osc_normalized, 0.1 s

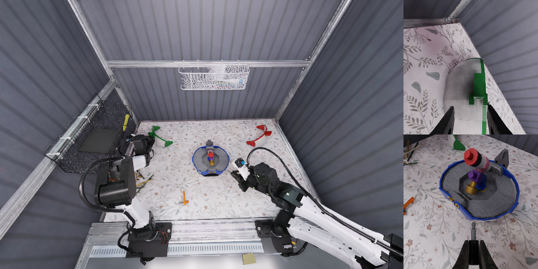R 215 -103 154, 59 58 -56, 70 -72 -1, 12. L 482 394 105, 89 17 -42, 45 -52 73, 36. Camera -59 56 792, 64 -1 -77, -2 -100 -1

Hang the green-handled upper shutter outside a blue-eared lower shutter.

[0.000, 0.000, 0.000, 0.000, 0.000, 0.000, 1.00, 0.000, -0.001, -0.004, 0.000, 0.000, 0.000, 0.21]
